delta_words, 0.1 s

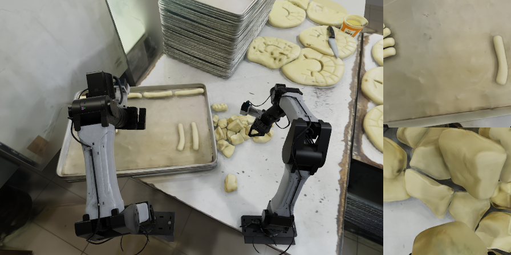R 262 809 471, -39 92 -2, 50 23 84, 56. L -213 576 378, 3 88 48, 100 -1 -3, 95. Camera 894, -1 86 52, 100 1 0

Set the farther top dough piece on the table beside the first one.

R right 1 up 5 away 1 tipaway 1 close 1 L right 0
